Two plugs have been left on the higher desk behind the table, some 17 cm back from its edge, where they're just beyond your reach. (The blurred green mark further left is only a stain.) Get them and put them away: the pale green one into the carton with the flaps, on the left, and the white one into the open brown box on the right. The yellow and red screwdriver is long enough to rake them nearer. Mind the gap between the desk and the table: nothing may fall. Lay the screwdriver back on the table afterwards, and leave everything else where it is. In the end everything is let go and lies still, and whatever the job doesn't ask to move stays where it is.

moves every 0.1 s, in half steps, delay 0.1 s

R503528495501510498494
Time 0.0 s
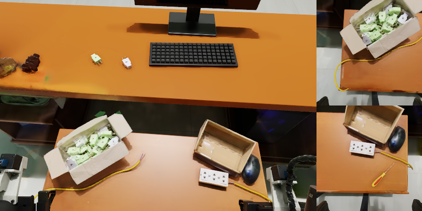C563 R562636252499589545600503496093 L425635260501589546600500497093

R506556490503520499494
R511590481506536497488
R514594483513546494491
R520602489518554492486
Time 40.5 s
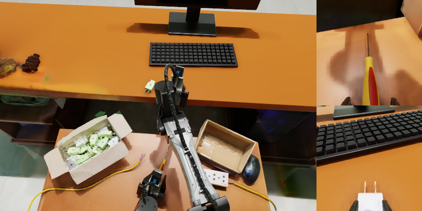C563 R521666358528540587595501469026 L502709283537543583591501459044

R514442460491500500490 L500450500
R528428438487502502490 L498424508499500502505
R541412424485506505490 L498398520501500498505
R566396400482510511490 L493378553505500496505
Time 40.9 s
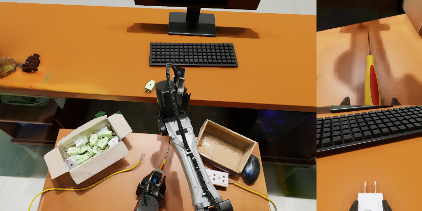C563 R523665351528549583595497469026 L502704282535547581591502459049

R583384386482514515490 L488372583506502494500
R597402366478518518490 L475372608502500497500
R600418361477518519490 L471374612
R590474362477518519490 L474374610498506499500
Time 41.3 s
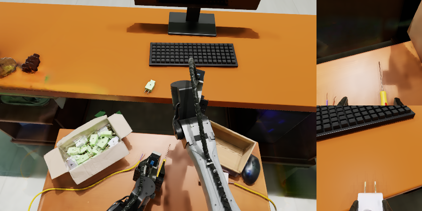C563 R538655334532562572592498461026 L499688298534547581592501461051

R579522373476516518490 L475372605498508499500
R567564386479512516490 L475372605497510501505
R556576405484510516490 L476380603497510501505
R553570420494510515490 L473408604494508503505
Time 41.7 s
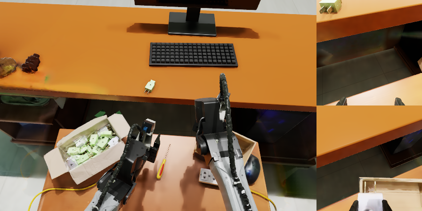C563 R550666315533576556589495455026 L495670315535547581592500460054

R548554435501510514490 L471430603490508506500
R540528454509508512490 L470448601490508506500
R534510469513506510490 L470454598491508504500
R518480492518504508490 L471462583494506503500
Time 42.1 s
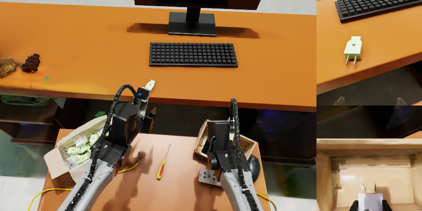C563 R559685301531585542586493450026 L491660334535550579591500459058

R506460506520502505490 L476464571495506501500
R498446515522500501490 L484474539
R497446514521500500490 L491476516
R497448510519500499490 L494478499
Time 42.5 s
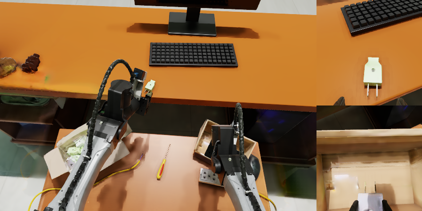C563 R560687300530586542586495449026 L488659345536556575591499458058

R498450508518500501490 L496468502508502498500
R498456508516500500490 L498460508511502497500
R499470506512500500490 L497458510514502496500
R498492503 L497460510514502496500
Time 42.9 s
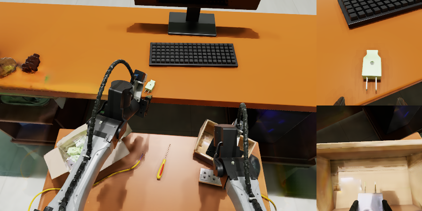C563 R560680301530582549586500448026 L488660344536558573590499456058

R501508498 L497462510512500495500
R502510497 L495466509511500497500
R501506498 L497470505508500498500
L499474502505500499500
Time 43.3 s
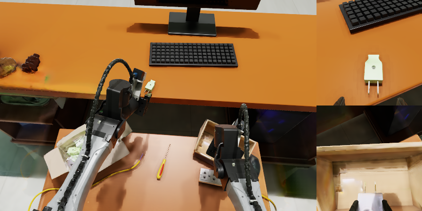C563 R560681301530582549586500448026 L487658345537555575590499456058

L500478500
L501484498
L499492497
L499494497
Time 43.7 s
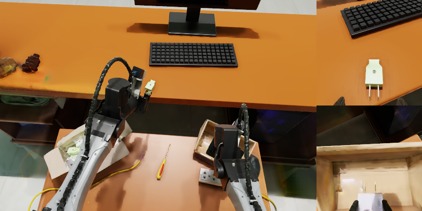C563 R560681301530582549586500448026 L487656346537553576590500456058

L500494496
L500494496
L499496497
hold
hold
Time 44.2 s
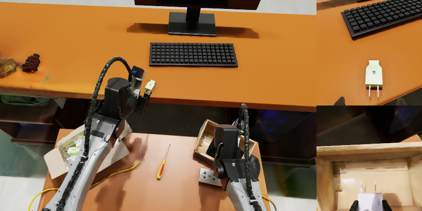C563 R560681301530582549586500448026 L487655346537553576590500456058

L501504498
L501504498
hold
hold
hold
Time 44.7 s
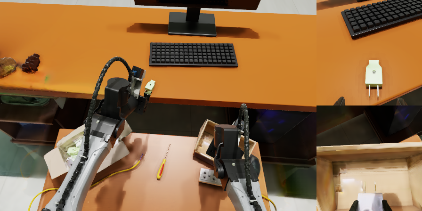C563 R560681301530582549586500448026 L487655346537553576590500456058

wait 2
R505524507
R508546514
R511568520 L512514519
R512580523 L525528537
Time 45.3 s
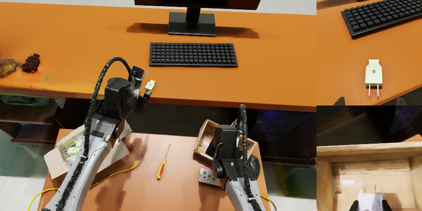C563 R560686302530582549586500448026 L487654346537553576590500456058

R516570525 L533548555
R515556527 L536598562492500502500
R511540525 L532636546483500506500
R508534523 L525638528480500507500
